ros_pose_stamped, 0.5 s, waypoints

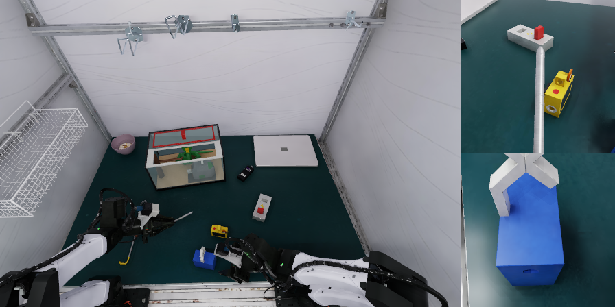R 99 -42 51, 17 77 -61, 97 -24 -3, 62. L 213 145 124, 24 -93 -26, -97 -25 0, 16. Camera -129 -75 856, 67 0 -74, -2 -100 -2
right_pose: {position: {x: 0.0991, y: -0.0416, z: 0.0512}, orientation: {x: -0.710, y: -0.550, z: -0.338, w: 0.283}}
right_gripper: {position: 0.0625}
left_pose: {position: {x: 0.2133, y: 0.1450, z: 0.1245}, orientation: {x: 0.629, y: -0.487, z: 0.478, w: 0.374}}
left_gripper: {position: 0.0157}

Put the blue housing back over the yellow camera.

right_pose: {position: {x: 0.1048, y: -0.0148, z: 0.0604}, orientation: {x: -0.682, y: -0.548, z: -0.378, w: 0.304}}
right_gripper: {position: 0.0635}
left_pose: {position: {x: 0.2135, y: 0.1451, z: 0.1248}, orientation: {x: 0.626, y: -0.488, z: 0.477, w: 0.377}}
left_gripper: {position: 0.0000}
